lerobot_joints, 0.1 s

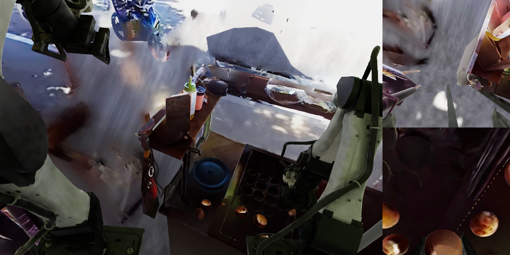R joints -20 137 44 2 1 -23, 238 -318 -196, -2 0 -100, 5 -100 0, 31. L joints 12 78 100 -84 7 12, 282 268 304, 48 -2 -88, -4 -100 1, 92. Camera -177 16 548, 73 3 -69, 6 -100 3
{"right_j1.pos": -20.1, "right_j2.pos": 137.0, "right_j3.pos": 43.6, "right_j4.pos": 1.9, "right_j5.pos": 1.4, "right_j6.pos": -22.7, "right_grip.pos": 34, "left_j1.pos": 11.7, "left_j2.pos": 78.3, "left_j3.pos": 99.5, "left_j4.pos": -84.0, "left_j5.pos": 7.2, "left_j6.pos": 12.3, "left_grip.pos": 100}

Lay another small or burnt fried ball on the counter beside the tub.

{"right_j1.pos": -8.5, "right_j2.pos": 137.6, "right_j3.pos": 49.1, "right_j4.pos": 5.4, "right_j5.pos": -1.7, "right_j6.pos": -10.5, "right_grip.pos": 34, "left_j1.pos": 11.7, "left_j2.pos": 78.3, "left_j3.pos": 99.5, "left_j4.pos": -84.0, "left_j5.pos": 7.2, "left_j6.pos": 12.3, "left_grip.pos": 100}
